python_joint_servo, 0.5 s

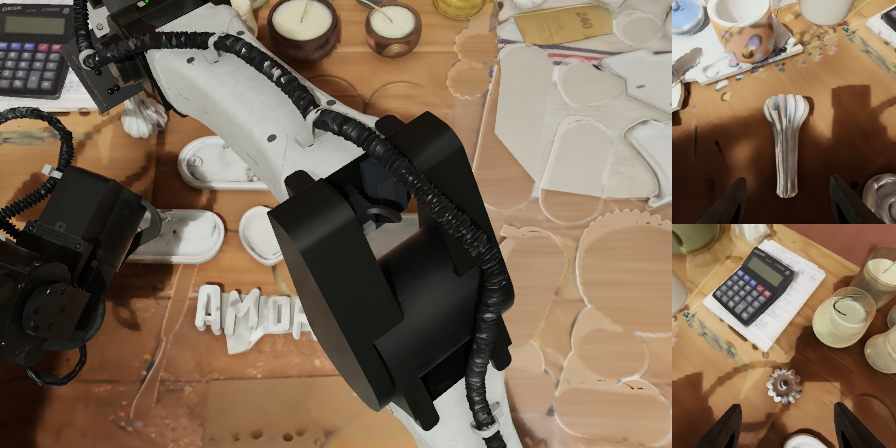R joints 38 131 116 -29 -1 -2, 489 160 135, 55 45 -70, 64 -77 0, 65. L joints -21 80 39 -38 -46 -74, 264 250 74, 39 63 -68, 85 -52 0, 59. Camera 43 -66 625, 46 1 -89, 1 -100 0
right.servo_j([0.656, 2.294, 2.029, -0.515, -0.026, -0.029])
right.gripper.move(0.065)
left.servo_j([-0.360, 1.397, 0.680, -0.655, -0.810, -1.296])
left.gripper.move(0.059)

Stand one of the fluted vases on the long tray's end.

right.servo_j([0.655, 2.372, 2.012, -0.417, -0.032, -0.032])
right.gripper.move(0.063)
left.gripper.move(0.058)
